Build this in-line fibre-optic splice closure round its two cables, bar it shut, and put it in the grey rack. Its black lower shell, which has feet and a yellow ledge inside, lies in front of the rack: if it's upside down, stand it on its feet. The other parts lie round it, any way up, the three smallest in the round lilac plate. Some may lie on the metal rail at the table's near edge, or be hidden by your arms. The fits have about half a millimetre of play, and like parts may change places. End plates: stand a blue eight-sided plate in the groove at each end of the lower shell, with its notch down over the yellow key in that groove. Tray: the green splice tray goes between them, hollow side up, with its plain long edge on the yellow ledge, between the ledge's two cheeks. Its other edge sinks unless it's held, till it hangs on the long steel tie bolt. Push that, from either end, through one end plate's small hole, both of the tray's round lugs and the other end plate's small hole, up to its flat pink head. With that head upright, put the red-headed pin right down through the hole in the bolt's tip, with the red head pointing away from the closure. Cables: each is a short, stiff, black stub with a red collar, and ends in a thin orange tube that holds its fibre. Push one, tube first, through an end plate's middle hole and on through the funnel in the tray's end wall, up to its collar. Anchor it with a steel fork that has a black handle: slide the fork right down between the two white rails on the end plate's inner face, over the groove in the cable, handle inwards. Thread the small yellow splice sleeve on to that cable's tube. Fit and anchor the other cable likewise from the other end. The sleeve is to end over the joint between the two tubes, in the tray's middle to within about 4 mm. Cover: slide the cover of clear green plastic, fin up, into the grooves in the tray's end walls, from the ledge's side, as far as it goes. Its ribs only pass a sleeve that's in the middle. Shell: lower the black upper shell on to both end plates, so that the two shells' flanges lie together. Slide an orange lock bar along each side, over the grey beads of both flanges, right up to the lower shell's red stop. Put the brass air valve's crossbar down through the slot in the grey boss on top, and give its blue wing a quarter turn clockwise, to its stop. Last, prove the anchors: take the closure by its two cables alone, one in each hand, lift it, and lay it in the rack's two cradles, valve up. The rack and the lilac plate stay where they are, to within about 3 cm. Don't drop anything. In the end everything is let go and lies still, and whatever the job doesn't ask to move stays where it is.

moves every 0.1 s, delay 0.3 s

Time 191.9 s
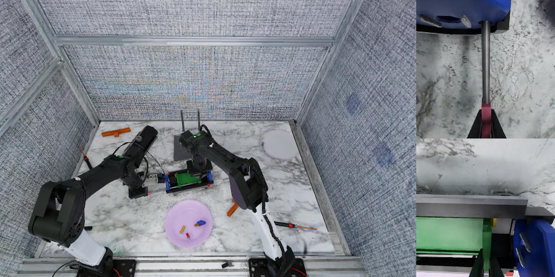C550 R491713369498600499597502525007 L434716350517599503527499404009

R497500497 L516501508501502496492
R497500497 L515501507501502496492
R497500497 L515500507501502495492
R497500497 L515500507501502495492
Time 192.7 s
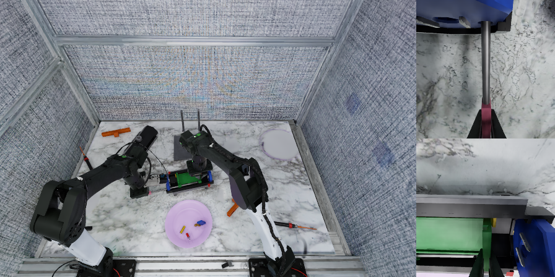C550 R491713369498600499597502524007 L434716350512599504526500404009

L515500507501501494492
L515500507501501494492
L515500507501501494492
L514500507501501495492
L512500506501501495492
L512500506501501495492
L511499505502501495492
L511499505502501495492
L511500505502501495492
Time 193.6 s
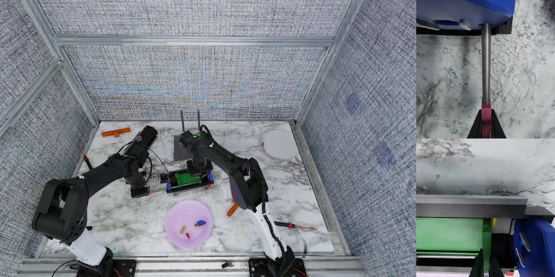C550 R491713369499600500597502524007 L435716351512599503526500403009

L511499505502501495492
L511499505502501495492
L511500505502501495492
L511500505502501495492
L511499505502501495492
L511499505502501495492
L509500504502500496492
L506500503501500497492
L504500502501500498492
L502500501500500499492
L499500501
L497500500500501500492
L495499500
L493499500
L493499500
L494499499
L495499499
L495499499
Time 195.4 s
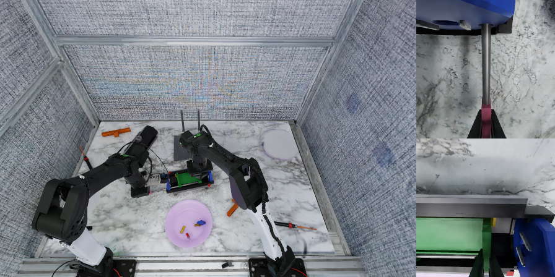C550 R491713369499600499597501523007 L435716351512599503525500403009

L496499499
L496499499
L496499499
L496499499
L496499499
L496499499
L496499499
L497499499
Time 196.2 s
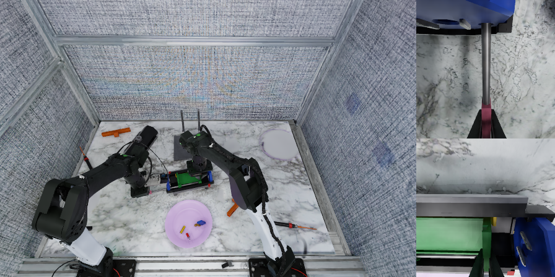C550 R491713369499600499597501523007 L434716351512599503525500403009

L498499499
hold
hold
hold
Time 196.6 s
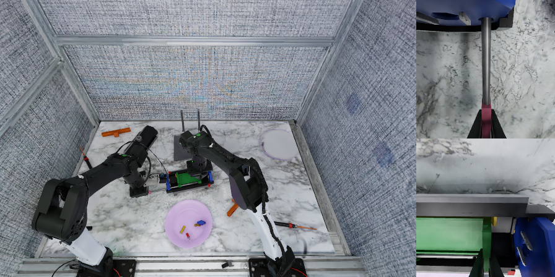C550 R491713369498600499597502523007 L434716351512599502525499403009

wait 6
R501499500
hold
hold
hold
hold
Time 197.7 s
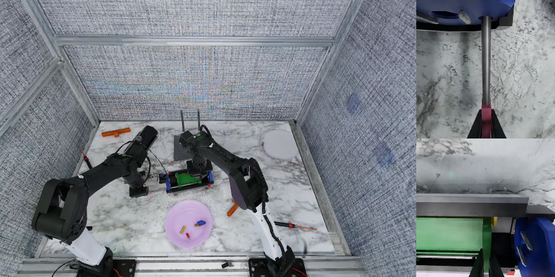C550 R491713369498600499597502523007 L433716351512599502524499403009

L505500501
L509500503
L513500504
L515500506
L516500507
L517501508
L515502508
L514503509
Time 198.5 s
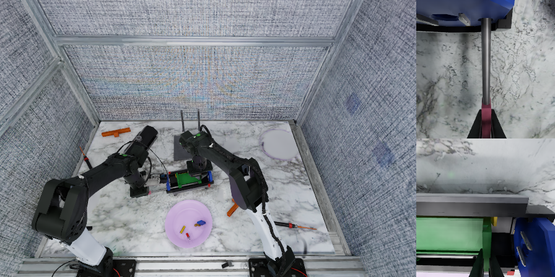C550 R491713369498600499597502524007 L434716350511599502525499403009

L514503509
L514502509
L514502509
L514502509
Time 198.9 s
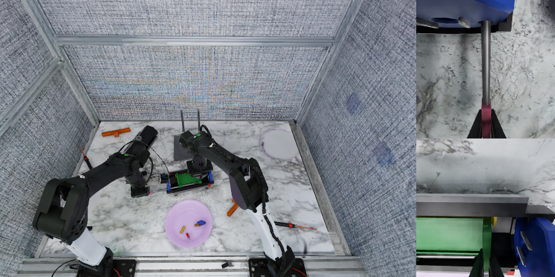C550 R491713369498600499597502525007 L435716350510600501525499403009

L514502509
L514502509
L512502509
L508501507
L503500505
L502500504
L502500504
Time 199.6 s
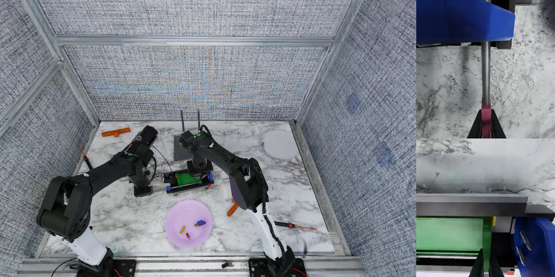C550 R491713369499600499597502524007 L437716351510599501525499403009

L502500504
L502500504
L502500504
L502500504
L502500504
L502500504
L502500504
L502500503
L501500502
L501500502
L501500502
L501500502
L501500502
L502500502
L502499502
L502499502
L502500502
L507500503
L512499504
L515499505
L519499506
L521499506
L521499506
L520499506
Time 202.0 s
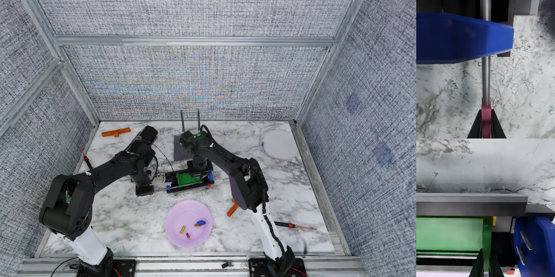C550 R491713368499600499597501523007 L439716352511599501524498403009

L519499506501499500492
L519499505
L518499505
L515499504
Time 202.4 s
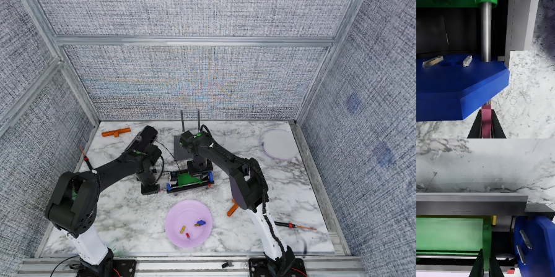C550 R491713368499600499597501523007 L445716353511599501524498403009

L513499504501498501492
L508499503
L505499502
L502499501
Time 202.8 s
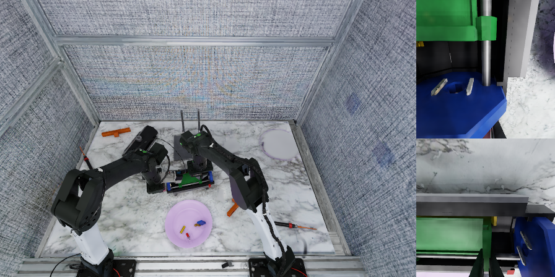C550 R491713368499600499597501523007 L449716354511599501524498403009

hold
L501499501
L501499501
hold
hold
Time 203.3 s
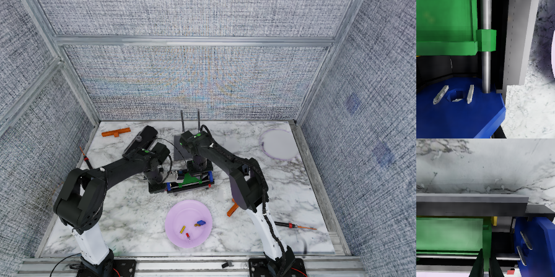C550 R491713368499600499597501523007 L451716355511599501524498403009

L500499502
L499499502
L499499502
L498499502
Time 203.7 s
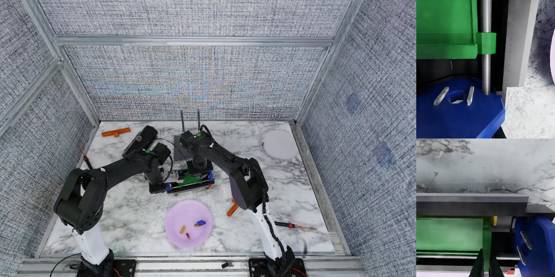C550 R491713369499600499597501524007 L451716355511599501525498403009

L498499502
L498499502501500501514
L498499502501500501507
L498499502501500501505
L498499501
L499499501
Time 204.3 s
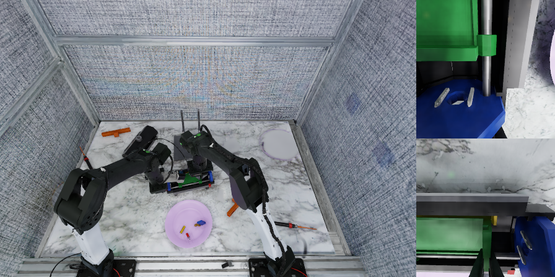C550 R491713368499600499597501524007 L452716355511599501526498403014

L499499501
L499499501
L498494500
L498489499500501500500
L497484499
L497479499
L496476498
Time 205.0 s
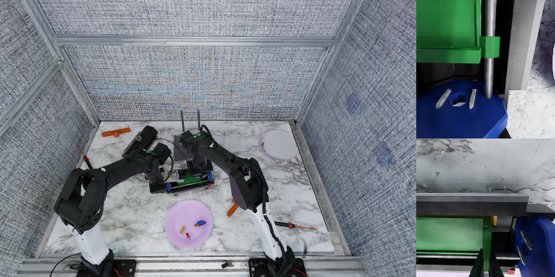C550 R491713368498600499597502524007 L452716355511599501526499404016

L496474496
L495473495
L493472494
L493474493
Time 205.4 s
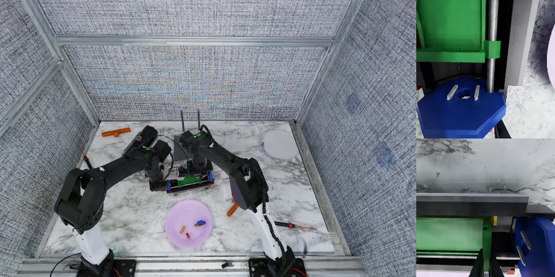C550 R491713368498600499597502523007 L452713356510599502526499404016

L492476493
L493482492
L493486492
L494488493
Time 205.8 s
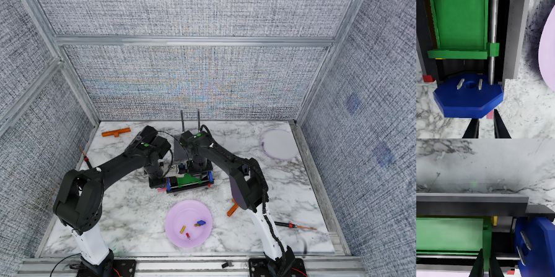C550 R491713368498600499597502523007 L452708357511599502526499404016

L494488494
L494487494
L495488495
L495488495
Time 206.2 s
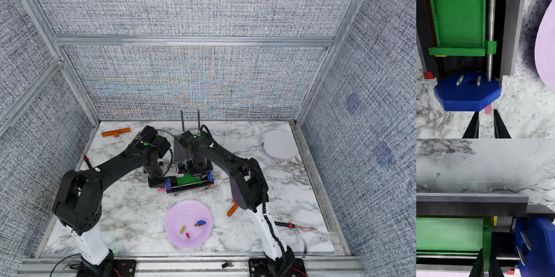C550 R491713368498600499597502523007 L452707356510599501526499404016

L495488495
L495487495
L495487495
L494488495
L495488495
L495487495
L495487495
L494488496
L495488496
L495487495
L495487495
L495487495
L495488496
L495487495
L496489496
L496492496
L497493497
L497493497
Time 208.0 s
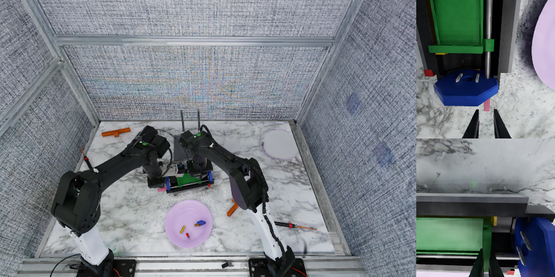C550 R491713369498600499597502523007 L452706356510599502526499403016

L497493497
L497493497
L497493497
L497494498
L498496499
L498498499
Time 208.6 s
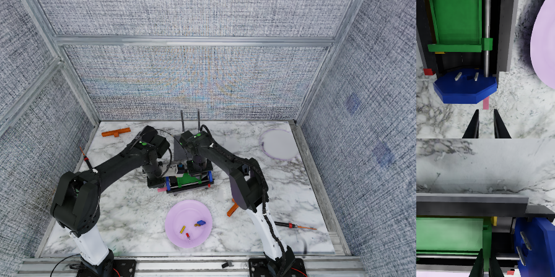C550 R491713369498600499597502523007 L451705355510599501526499403016

L498498499
L498498499
L498498500
L498498500
L498498500
L498499500
L498499500
L498499500
L498498500
R501501500500500500516 L498499500500500499508
R502501499500499499516 L499499500500500499508
R502501499500499499513 L499499499500500499505
R503501498
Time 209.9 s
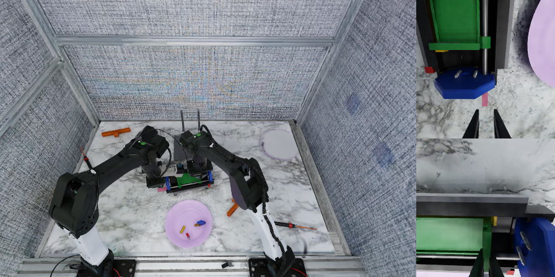C550 R491713369498600499597502523008 L451704355510599502525499403017

R503490498
R503479498
R505461496498498499500
R510451492496497498500
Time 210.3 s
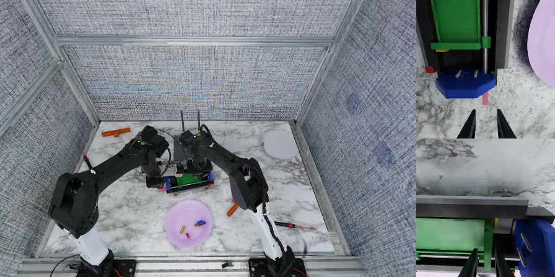C550 R490712369497600500597503523022 L451704355511599502525499403023

R525459484492484503500
R539474477488472508500
R549494472488463512500
R548493477494459520500
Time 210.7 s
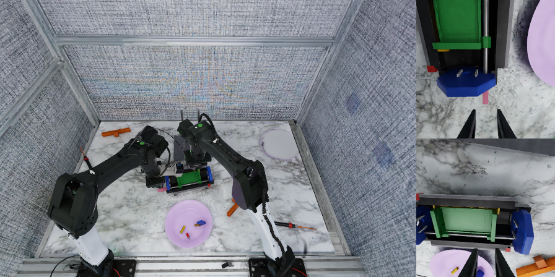C550 R488695372491599507596507527022 L451703355512599502525499403023

R537490481503457527500
R527489484510455532500
R523493486517456533500 L503491494499497500500
R523496486522457533500 L507481489498495500500
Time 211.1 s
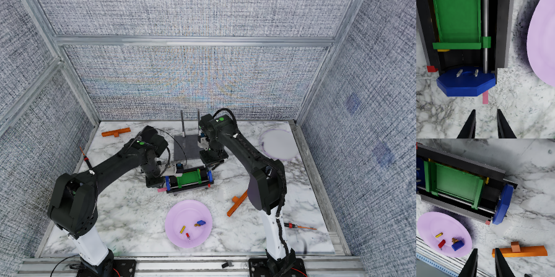C550 R503691366479598492583522551022 L451704355512599502525499403023

R526497485527461532500 L515467479496483499500
R527495486532465532500 L522456472495472498500
R528493486534471528500 L526456466493461497500
R528492486535477525500 L524461463490452497500
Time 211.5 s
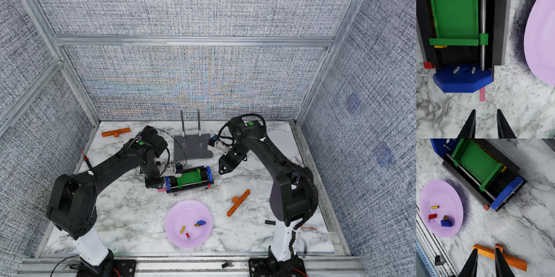C550 R515689362454588492550533580022 L451702353511599501528498404023

R527492486529485519500 L519471464487446498500
R527493486523492515500 L518478467486444499500
R520495488514497510500 L518483469485443499500
R515498488507500507500 L519485471486442499500
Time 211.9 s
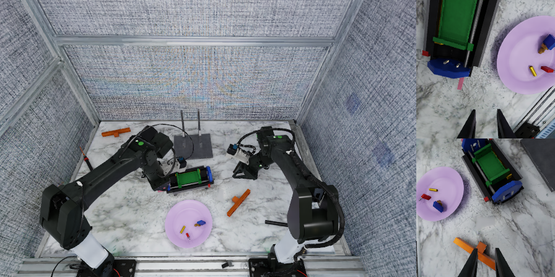C550 R527687358434575505524514596022 L459689344515599501557492418023

R508500489502501506500 L519488473486442500500
R506502488499501505500 L519490473486442500500
R503504489497501505500 L520495474485442501500
R500505490497501505500 L520499473485442502500
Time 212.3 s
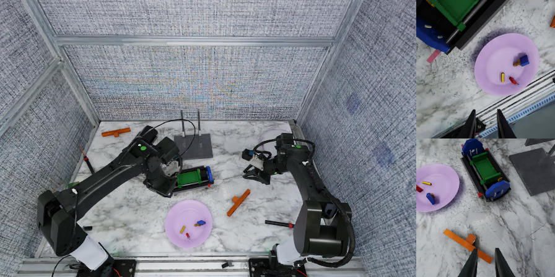C550 R535684357429569517522498597022 L465685334517598496589483459023

R498506490496500505500 L520509472484443503500
R497505490496500505500 L521517471483443504500
R498505491496500505500 L523532471485448504500
R498505492496500504500 L525543472486452504500
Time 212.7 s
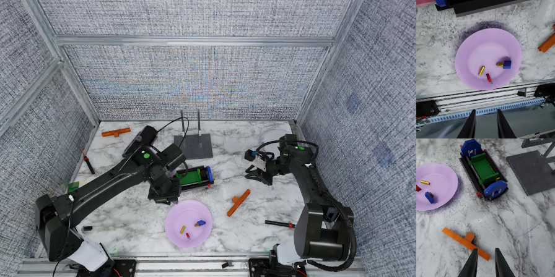C550 R537683356429568520523496597022 L471683325520598492597481511023

R498505492496500504500 L523550478491468502500
R498505492496500504500 L522550486496481500500
R498505492496500504500 L519543496501490498500
R498505492496500504500 L517539501502495498500
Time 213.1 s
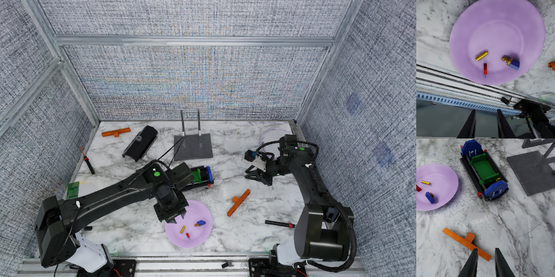C550 R537683356429568520523496597022 L476694314519597485583492555023

R498505492496500504500 L513532504502497499500
R498503494497500503500 L510528504
R499501496 L507519503
R499501497 L505513501
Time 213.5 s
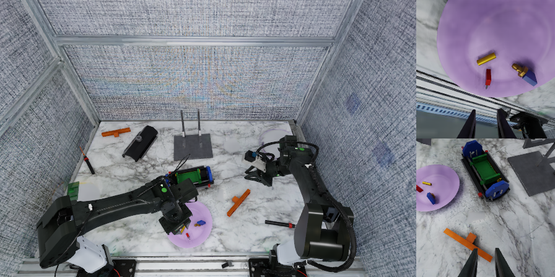C550 R537684355428567519523498597022 L479706310522596485577493564023

R499501497 L504509500
R499501497 L501509499500499503500
R499501497 L500510499500499504500
R499501497 L500510498499499504500
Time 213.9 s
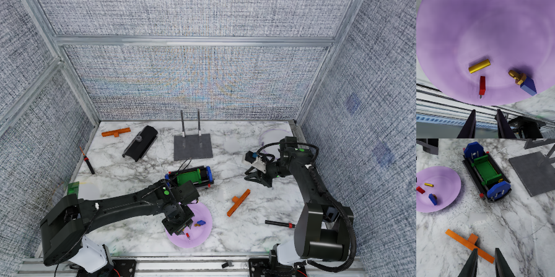C550 R537684355427566518523499597022 L481710312524596487576490564023

R499501497 L499510498499499504500
R500501497 L499510498499500504500
R499502497 L499510498499500504500
R500502497 L499510498499500504500
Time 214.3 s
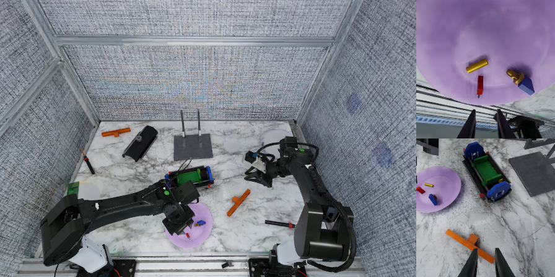C550 R537684355427566518523499597022 L481710312525596487576489564023

R500501497 L499510498499499504500
R500501498 L499510498499499505500
L499508498500500504500
L498506499500500503500
L498505500500499503500
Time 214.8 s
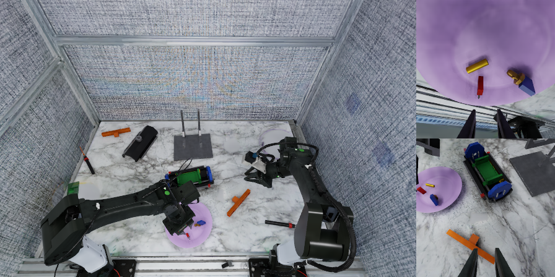C550 R536685354427566518523499597022 L481710312524596486576490564023

L498505500500499503500
L498505500501499503500
L498505500500499503500
L498505500500499503500
L498505500501499503500
L498505500501499503500
L498505500501499503500
L498505500
L498505500
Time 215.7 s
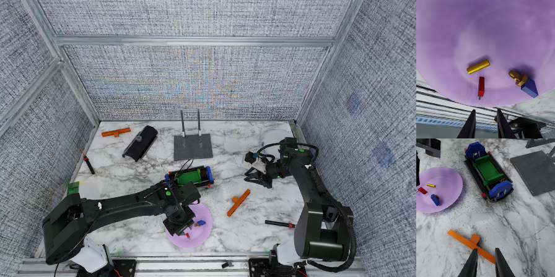C550 R536685354426566517523500597022 L481711311524596486576491564023

L499505500
L499504501
L499503501
L499502501
L499502501
